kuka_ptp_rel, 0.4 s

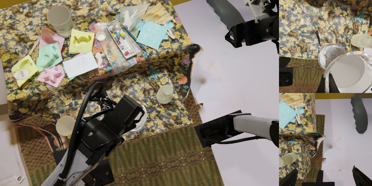R joints -14 78 100 -84 -6 -11, 278 -357 324, 48 0 -88, -2 -100 -1, 92. L joints -58 76 75 -73 -7 -66, 159 92 211, 25 -16 -95, 13 -97 20, 5. Camera 68 59 848, 24 -9 -97, -33 -94 0

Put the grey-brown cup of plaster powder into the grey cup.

L: PTP_REL {A1 -0.05, A2 -0.93, A3 -6.90, A4 6.09, A5 -0.03, A6 -0.05}
L: GRIP(0.0)
